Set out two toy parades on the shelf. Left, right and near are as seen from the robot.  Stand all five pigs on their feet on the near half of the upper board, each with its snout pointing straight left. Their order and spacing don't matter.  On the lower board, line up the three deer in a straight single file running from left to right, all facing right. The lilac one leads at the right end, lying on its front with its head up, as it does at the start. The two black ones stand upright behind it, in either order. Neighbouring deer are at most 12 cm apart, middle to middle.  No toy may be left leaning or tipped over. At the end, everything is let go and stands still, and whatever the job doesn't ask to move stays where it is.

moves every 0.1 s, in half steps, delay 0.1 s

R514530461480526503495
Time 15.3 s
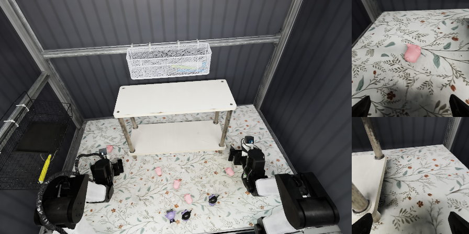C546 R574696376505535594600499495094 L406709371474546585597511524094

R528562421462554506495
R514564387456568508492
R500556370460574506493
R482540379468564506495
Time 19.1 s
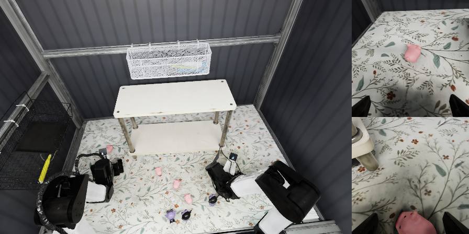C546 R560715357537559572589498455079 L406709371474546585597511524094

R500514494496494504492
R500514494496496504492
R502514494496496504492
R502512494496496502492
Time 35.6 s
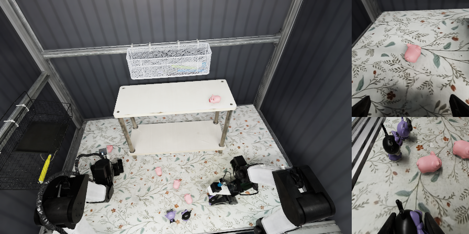C546 R527712321423561483477499597035 L406709371474546585597511524094

R500500500500500500495
R500500500500500500495
R503484488494500500506
R505468478486500497500
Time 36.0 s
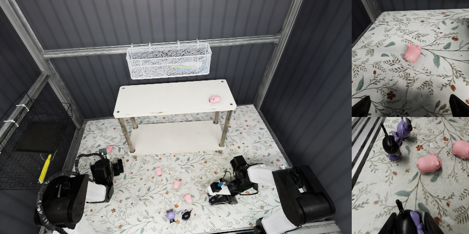C546 R527712321423561482477499597035 L406709371474546585597511524094

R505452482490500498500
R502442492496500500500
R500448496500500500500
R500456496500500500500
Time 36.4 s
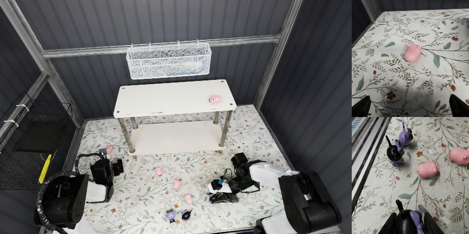C546 R527706321423561482477500597035 L406709371474546585597511524094

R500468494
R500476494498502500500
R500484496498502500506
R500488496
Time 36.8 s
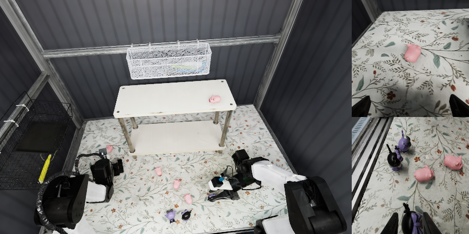C546 R527701321423561483477498597030 L406709371474546585597511524094

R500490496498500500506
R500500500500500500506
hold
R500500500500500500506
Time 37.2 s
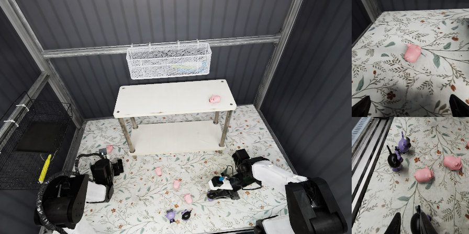C546 R527700321423561483478499597025 L406709371474546585597511524094

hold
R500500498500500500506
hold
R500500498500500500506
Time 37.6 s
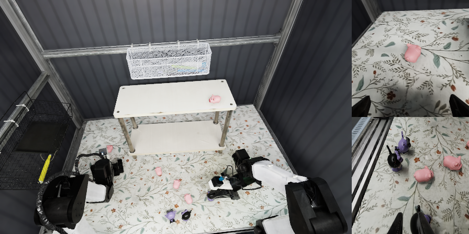C546 R527700321423561483478499597020 L406709371474546585597511524094

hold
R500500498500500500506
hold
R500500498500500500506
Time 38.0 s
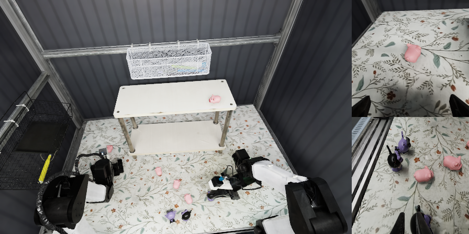C546 R527700321423561483478499597015 L406709371474546585597511524094

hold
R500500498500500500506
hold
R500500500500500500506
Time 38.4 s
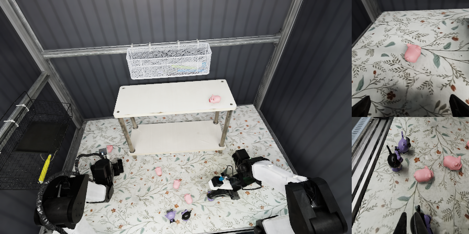C546 R527700321423561483478499597011 L406709371474546585597511524094

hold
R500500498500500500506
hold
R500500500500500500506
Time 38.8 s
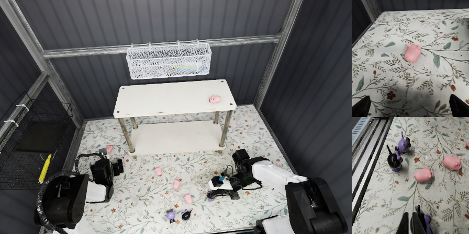C546 R527700321423561483478498597006 L406709371474546585597511524094

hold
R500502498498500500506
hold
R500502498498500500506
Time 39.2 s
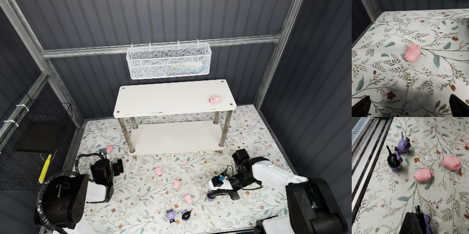C546 R527700321423561483478498597001 L406709371474546585597511524094

hold
R500502498498500500506
hold
R522494509500502494540
R545486518503502488540
R553488529505506486540
